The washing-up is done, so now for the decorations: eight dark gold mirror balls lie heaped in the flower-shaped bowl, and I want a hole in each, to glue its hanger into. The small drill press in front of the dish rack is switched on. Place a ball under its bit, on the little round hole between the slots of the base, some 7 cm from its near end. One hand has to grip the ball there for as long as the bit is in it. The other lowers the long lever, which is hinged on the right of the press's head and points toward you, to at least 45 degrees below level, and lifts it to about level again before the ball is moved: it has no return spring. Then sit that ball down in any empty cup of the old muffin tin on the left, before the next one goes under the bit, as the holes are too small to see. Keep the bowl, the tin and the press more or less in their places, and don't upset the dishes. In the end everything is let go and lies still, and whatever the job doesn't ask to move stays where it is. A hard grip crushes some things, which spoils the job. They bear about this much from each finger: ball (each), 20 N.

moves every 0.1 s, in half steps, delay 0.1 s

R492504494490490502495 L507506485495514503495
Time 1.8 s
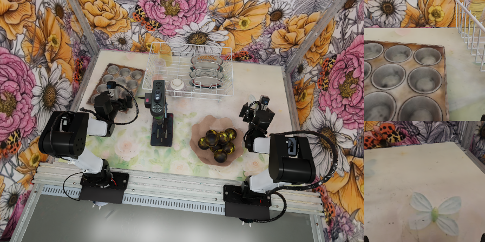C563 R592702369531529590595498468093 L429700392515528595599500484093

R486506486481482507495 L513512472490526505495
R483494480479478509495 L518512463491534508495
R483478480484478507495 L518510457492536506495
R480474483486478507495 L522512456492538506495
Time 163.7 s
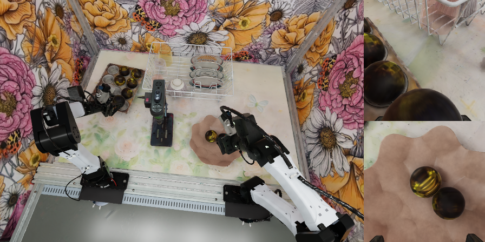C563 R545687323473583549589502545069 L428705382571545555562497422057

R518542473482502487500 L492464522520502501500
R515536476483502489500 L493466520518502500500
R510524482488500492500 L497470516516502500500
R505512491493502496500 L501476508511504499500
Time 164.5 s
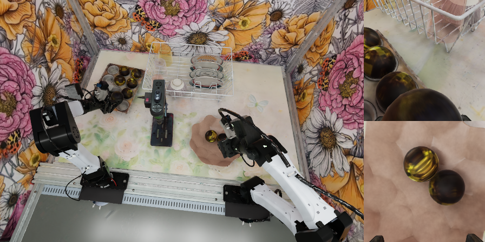C563 R548692320479588542590500544069 L426701385571541557562503421057

hold
hold
L501504498
L501504498
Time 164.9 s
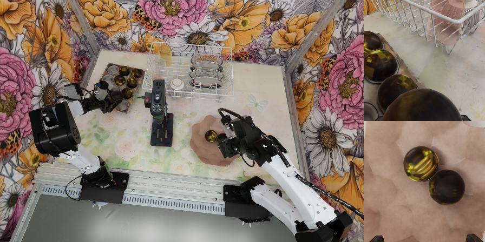C563 R548692320479588542590501544069 L426700385571540558562504421057

L501504498
L500504497
L501504498
L501504498
L501504498
R492506512501494498500 L490508505497498503500
R486512522501488496500 L480512514496496505500
R478528539498480490500 L463518531492492509500
R471540549496474486500 L449524548490488512500
R468546557496470483500 L441536557486486514500
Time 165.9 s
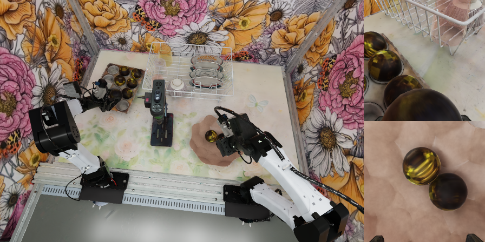C563 R546696322481590538588499548069 L424700388570541559563504422057

R465544560497468485500 L438544558481486516500
R464538561500468484500 L447554560480488517500
R461534564502468486500 L457560560480490517500
R463536563502470488500 L474566549479494516500
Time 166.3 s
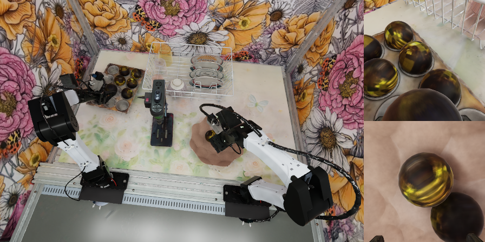C563 R543707329486596526581496559069 L416703398565547560566504425057

R468540559501472490500 L489570541480496514500
R475540547502478491500 L499562526482498511500
R481540534501482493500 L504554517485500511500
R488530524501488496500 L501546511487500510500
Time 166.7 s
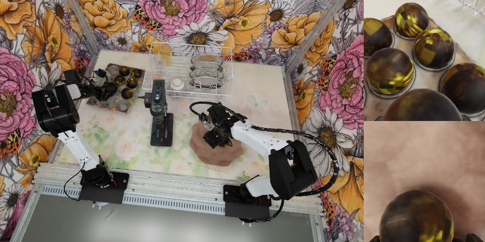C563 R539716336489597521574494567069 L415710404562554557567502426057

R490524518501490496500 L500542513489500509500
R492512512500492497500 L499536507491500508500
R494504508501494498500 L497532503492500506500
R496498505501494498495 L497528500493500505511
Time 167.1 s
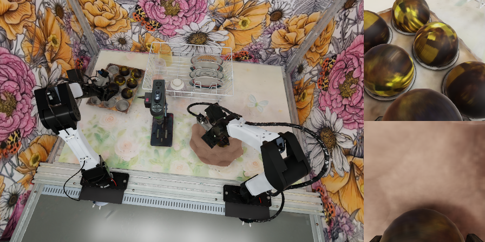C563 R538720338490598520572493569069 L415713406561556555567501426057

R496496505501496498495 L496524502495498506511
R497496503501496498495 L496524502495498506508
R497496503501496498495 L496524502495498506500
R497498503501496498495 L496522502496500505500
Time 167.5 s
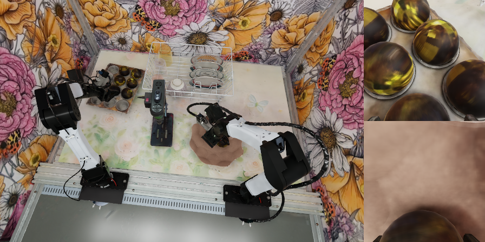C563 R538720338490597520571493570063 L415714406561557555567500426067

R497498503501496498495 L496514502
R497498503500498500495 L499504502
R499498502500500500495
hold
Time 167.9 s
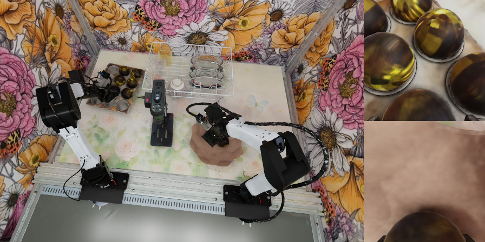C563 R537720338490597520570492571057 L415716406560559554567500426067

hold
hold
R497494497502502501500 L501486496498500499500
R493488496505504504500 L502476494497500497500
R487474497508506506500 L498458487
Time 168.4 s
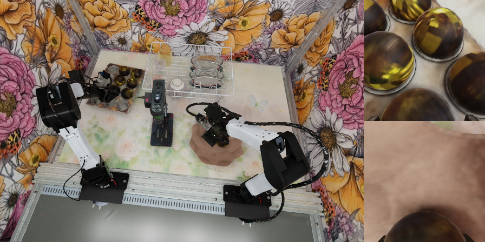C563 R537720338490597521570492571056 L415716405560560553567499426067

R483462499512508510500 L493438481498502499500
R476444498518512516500 L486420473
R471434497524514518500 L482408466
R470428493526514519500 L474408465506500500500
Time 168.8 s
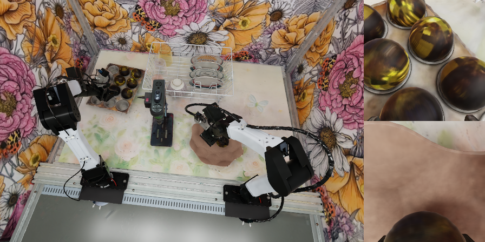C563 R534715338486595527571491570056 L414710404560561552566498425067

R469430490524514521500 L474412465506498500500
R474440491523514519500 L485436474
R481452492520512517500 L497458482
R484462494517512514500 L505476488502502494500
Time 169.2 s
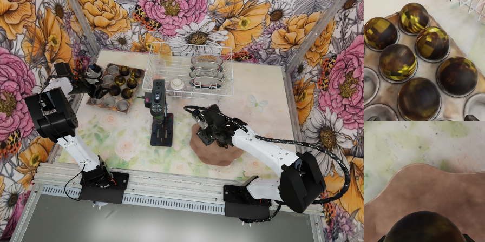C563 R527703337478589540574489566056 L410700400558562554567501426067

R493476499512510510500 L505482491502502494500
R493480499512510510500 L504482493504502495500
R494480500512508510500 L502480494504502495500
R492476501512508510500 L503480497504502495500
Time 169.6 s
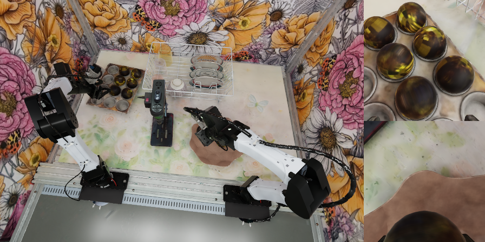C563 R525699336476586544576489564056 L410700399558562553567500426067

R492476504511506512500 L503482497504502495500
R492478504511506512500 L503488500
R492476504512506510500 L502492501
R489474504514506512500
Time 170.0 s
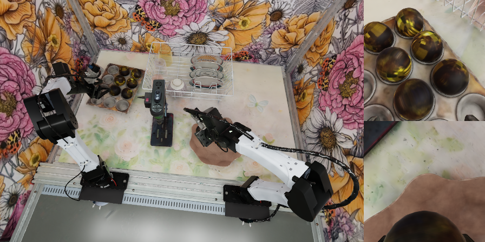C563 R524696335474584547577489563056 L411697399560560553566500425067

R492478506512506510500
R496484507511506509500
R498488509509506508500
R499490507506504508500
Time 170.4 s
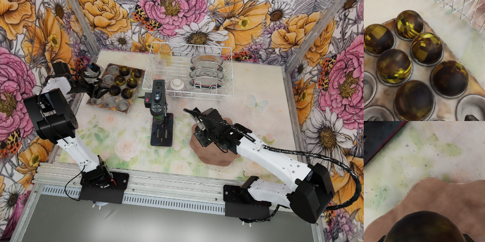C563 R523695335473583549578488562056 L411697399560559553566500425067

R499492507506504508500
R498492506506504508500
R499494504505504507500
R499496504
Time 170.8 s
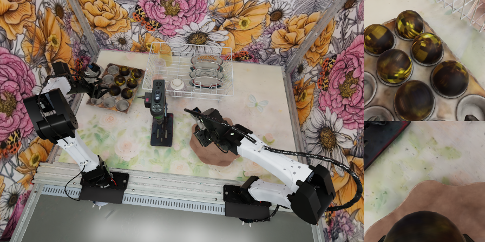C563 R523694335471581551579489561056 L411697399560559553566500425067

R500498503
hold
hold
hold
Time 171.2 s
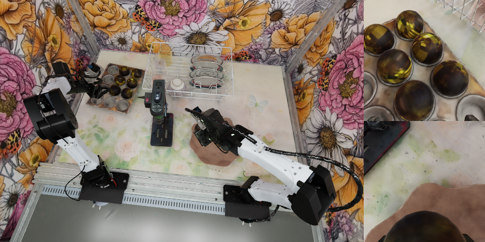C563 R523694335471580552579490560056 L411697399560559553566500425067

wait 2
R486496504510504503500 L509502489501504498514
R472492508521508510500 L519504477504510495514
R446490502531510519500 L539508457506516492508
R430486499539510525500 L553514438506522490500
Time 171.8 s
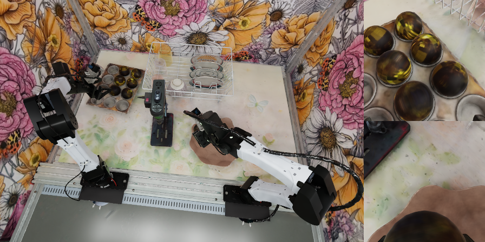C563 R521695335471577556580488559056 L412697398561559553565501424081

R420486495542510528500 L564516428505524488500
R420486495542512531500 L567516431506526487500
R425488499542516531500 L569516428506526487500
R429494500539516528500 L572518425506528484500
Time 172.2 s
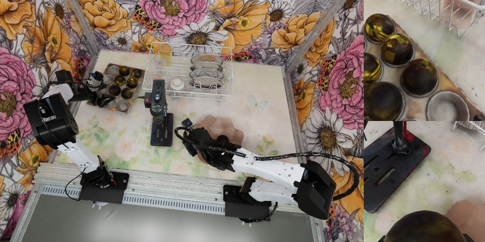C563 R509697330463563568581486557056 L419699388568555548557501418081

R431498501536518528500 L573518423506528484500
R428496502538518530500 L572518425506526484500
R422500505534516531500 L572518422506526484500
R420502508531514532500 L572516422506526484500
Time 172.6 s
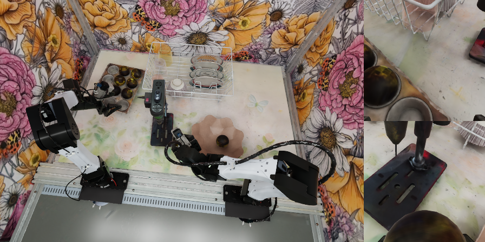C563 R498702327461549578583483553056 L428701377577549541547501412081

R444490513522514527500 L552510445503520487500
R445490527519512527500 L552512445503520487500
R438488539519510530500 L555514439503520484500
R431506554517504530500 L566520422501524483500
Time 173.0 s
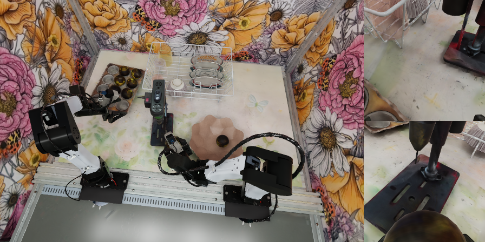C563 R490706327460538583587485548056 L435702370582545535538502407081

R431512559514498527500 L569518419503524481500
R445504568512496529500 L566514422504524483500
R447498565509492529500 L562514427506524484500
R455492543509490523500 L547510445504518485500
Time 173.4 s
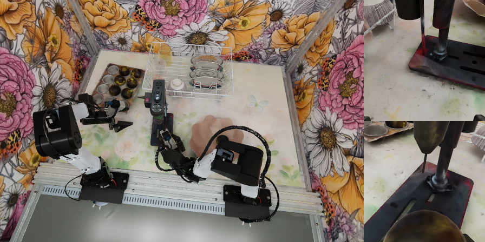C563 R484713336460532586589491545056 L445705358589539525527502404081

R463492531507490519500 L539510451503516487500
R468494522507490514500 L535508453500514487500
R472498524504492511500 L536510452499514489500
R476502525504494508500 L533510455496512489500
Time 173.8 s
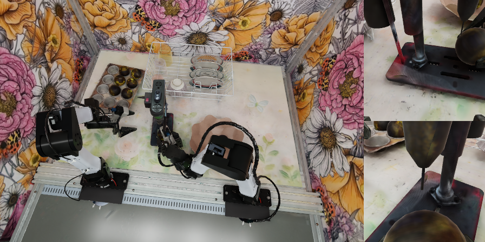C563 R481714340456527585588496547056 L450706352592535519519504402081

R479500519503494505500 L525508464495508490500
R479500516503494505500 L522506468495506490500
R481500513503494505500 L519506469494506492500
R481502516503496505500 L520508467494506492500
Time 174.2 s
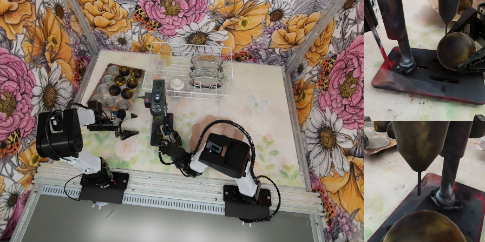C563 R480715342454526585588498548056 L453707349593533516515505401081

R484502515503496503500 L520508467492508491500
R483502517 L520508464491508492500
R483500514503496503500 L517508467491506492500
R484500513503496503500 L515508470491504492500
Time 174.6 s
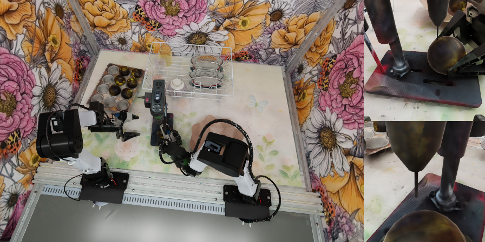C563 R480716344454526585588498548056 L455707347594532514513506401081

R484500510 L512508473491504492500
R485500508 L511506478492502494500
R485500508 L510504479492502494500
R485500508 L510506479490502494500
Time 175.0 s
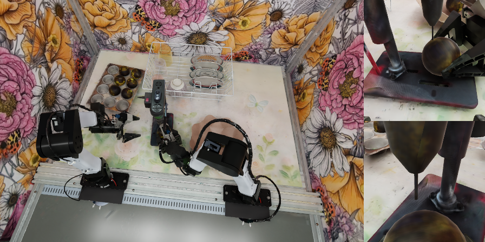C563 R480716344454526585587498548056 L455707346594532513512506401081

R489498507 L508506481490502494500
R493496505 L507506482491502495500
R496498502 L505504488493500496500
L504504493494500498500
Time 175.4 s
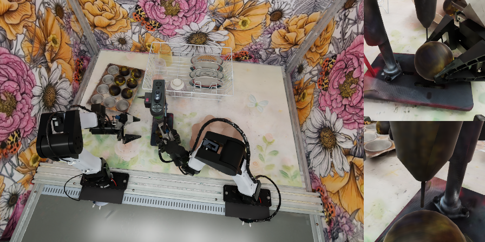C563 R478716345452524584587498549056 L456707344595530512511505401081

L501504498
hold
hold
hold
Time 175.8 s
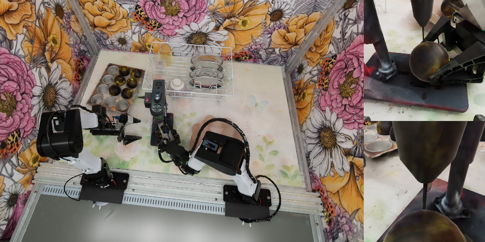C563 R478716345452524584587498550056 L456708343595530511511502401081

hold
hold
R500500500500500500528
R500500500500500500528
R500500500500500500516
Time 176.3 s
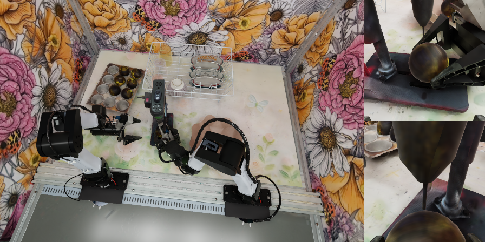C563 R478716345452524584587498550075 L456708343595530511511501401081

hold
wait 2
R507490495494504510500 L506500508503500497500
R512480489489506519500 L513500516505498494500
R520458480481508531500 L524504515505500491500
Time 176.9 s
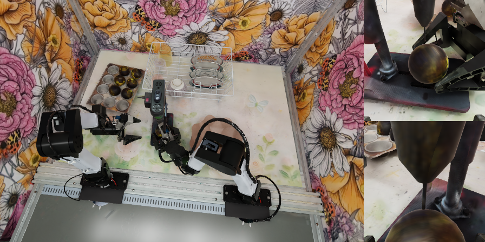C563 R478716345452524584587500549083 L457708344595529512511502401081

R527436471476508540500 L533508510505502488500
R531422466471506546495 L538508508503504487500
R531426463467504548495 L538506511503504487500
R535444459461496543500 L538502514505504488500
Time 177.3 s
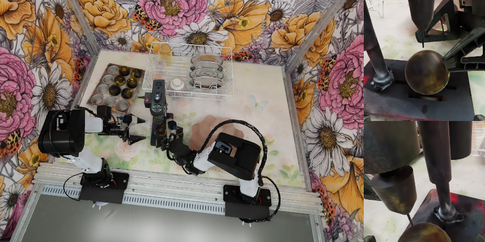C563 R481705343451521585587523545081 L462710344596525509509501400081

R540458456455490538500 L537498515506504490500
R539474460460488529500 L531494516508502491500
R537486469463488521500 L527492518508500494500
R533500473467488514500 L523492517507498495500
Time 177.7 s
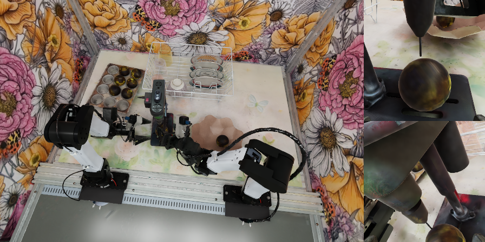C563 R485693338443521579576549542079 L468711344598520506506499400081

R535506472467488511500 L522494514508498496500
R535498472470488511500 L522498514507496498500
R535494472473488514500 L524502512506496500500
R536496473473488514500 L524502515507494501500
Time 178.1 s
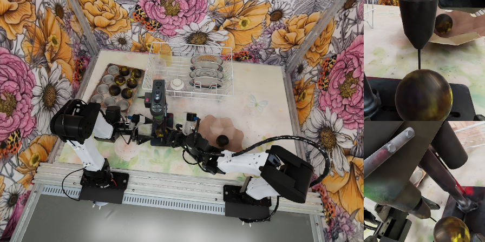C563 R490688336437524574569561539079 L472711344599517503503498400081

R537500471471488512500 L524502518509494502500
R540486471466486518500 L527506518507492504500
R540472468459482523500 L531508516506492502500
R526458467454480526500 L530510517507490501500
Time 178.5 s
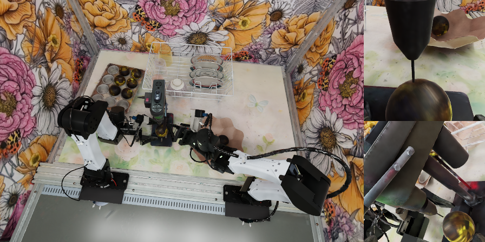C563 R495682335432524569560572534079 L476712343599516500500496400081

R504450467450478528500 L526508519508488499500
R469442468451474527500 L519504521508488499495
R454442471454476524500 L514500520510488501495
R458462472462480517500 L509498521510488501495
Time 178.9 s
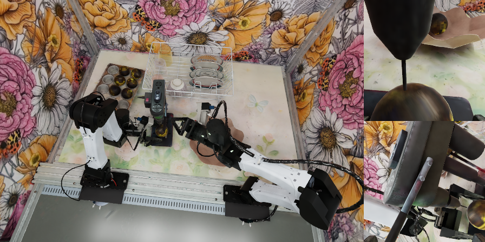C563 R494669333421524557542588522079 L481715342599516499500493400077

R457490479463482510500 L506498521510488501495
R459508481466484506500 L502500520510488501495
R456508484471486504500 L500498518510488501495
R463498485478488505500 L500498518512490502495
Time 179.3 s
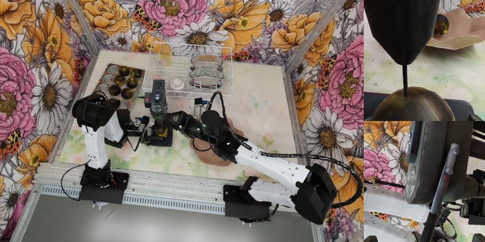C563 R489668333417528549538592512079 L481715343599515499500493400072

R470496485483490504495 L501498517510490501495
R476500485488490505495 L501500514509492502495
R480508486490492502495 L501500508506494502495
R482508487492492501495 L499500504502496501495
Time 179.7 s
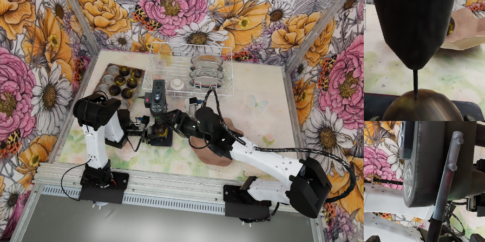C563 R485670333415530544536593505074 L481715345599516503504497400065

R481502489495492503495 L499498502502498501495
R481498489496492505495 L500498500503500500495
R483490489498494506495 L500496500501502498495
R488484490500496506495 L500496500501502498495
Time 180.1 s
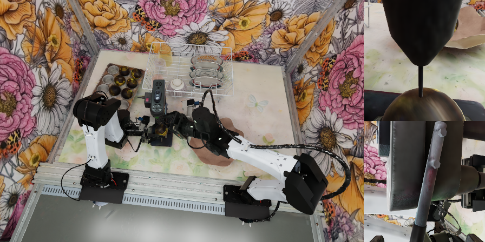C563 R483674333415534541537593501067 L481715345599516505505497400058

R489480491502496507495
R491480492503496505495
R492480491502496504495
R492482491502496504495 L501498498501502498508
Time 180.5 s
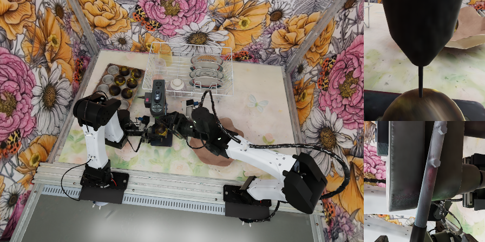C563 R483673332415533541537593501061 L481715345599516505505497400057

R494484492502496504495
R497490495502498501495
R498492496502498501495
R500492497502500501495
